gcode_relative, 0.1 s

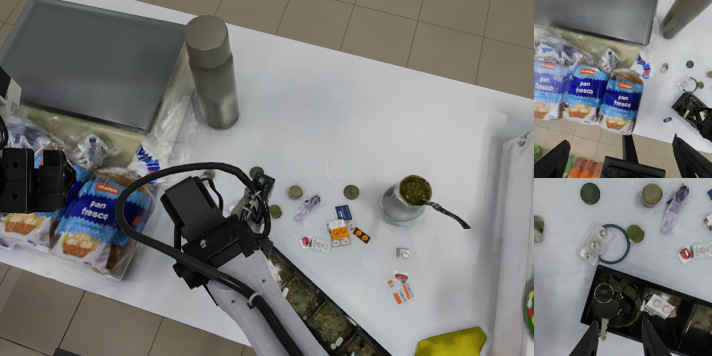R 297 82 87, 33 -1 -94, -13 -99 -3, 37. L 254 322 307, 41 9 -91, 25 -97 2, 92. Camera 153 -4 782, 35 11 -93, 30 -96 0

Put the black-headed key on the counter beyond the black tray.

T1 G91 G1 X0.4 Y2.2 Z-1.9 A0.0 B0.0 C0.0 S36.0
T2 G91 G1 X0.3 Y0.0 Z0.2
